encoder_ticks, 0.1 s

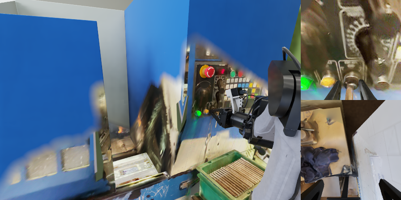R joints -13 76 99 -85 -5 -11, 271 -353 327, 48 -1 -88, 0 -100 1, 92. L joints 47 83 32 49 -55 0, 140 671 230, -21 98 -2, 98 21 -6, 31. Camera -262 179 450, 23 93 -28, 97 -24 0
1905,2909,3179,1083,1996,1919,92,2586,2998,2410,2604,1425,2048,31

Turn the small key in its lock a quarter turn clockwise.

1905,2909,3179,1083,1996,1919,92,2589,2982,2398,2611,1446,2027,0
